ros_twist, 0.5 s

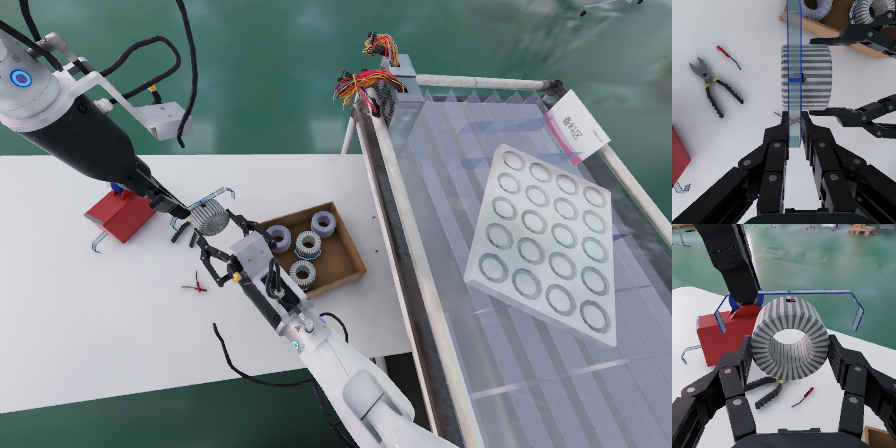R 426 124 196, 78 61 -13, 61 -79 -1, 62. L 428 171 237, 4 -27 -96, -78 -62 14, 10. Camera 147 -4 717, 46 -18 -87, -9 -98 15

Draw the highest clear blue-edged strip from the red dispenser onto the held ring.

right_twist: {linear: {x: 0.000, y: 0.000, z: 0.000}, angular: {x: 0.00, y: 0.00, z: 0.00}}
right_gripper: {position: 0.045}
left_twist: {linear: {x: 0.001, y: 0.000, z: -0.005}, angular: {x: 0.00, y: -0.01, z: -0.01}}
left_gripper: {position: 0.022}
